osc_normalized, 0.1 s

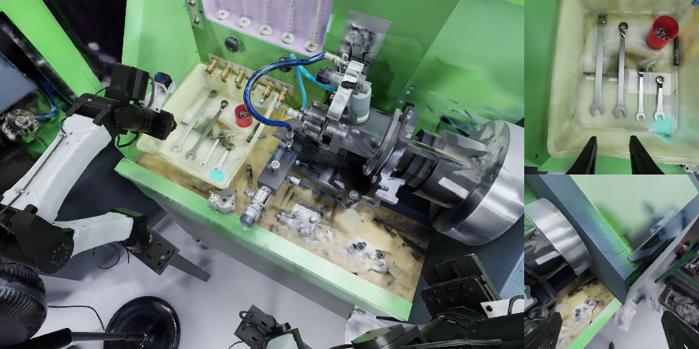R 206 -389 450, 65 -49 -59, -61 -80 0, 95. L 275 306 185, 50 9 -86, 18 -98 0, 32. Camera 45 -152 853, 34 23 -91, 56 -83 0

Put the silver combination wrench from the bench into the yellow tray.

[0.000, 0.000, 0.000, 0.000, 0.000, 0.000, -1.00, 0.000, 0.000, 0.000, 0.000, 0.000, 0.000, 0.32]
